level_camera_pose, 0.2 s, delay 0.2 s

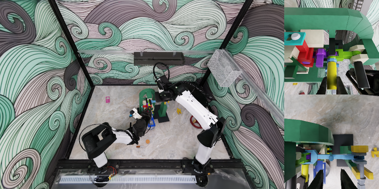R 119 630 496, -15 86 49, 98 7 17, 29. L 52 688 451, 34 -2 94, -1 -100 -1, 16. Camera 887, 0 76 64, 100 0 0
R530658374485586549598507517029 L513672363534498594499400499016

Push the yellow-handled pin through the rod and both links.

R530658374485586549598507517030 L513672363533498594499400499012
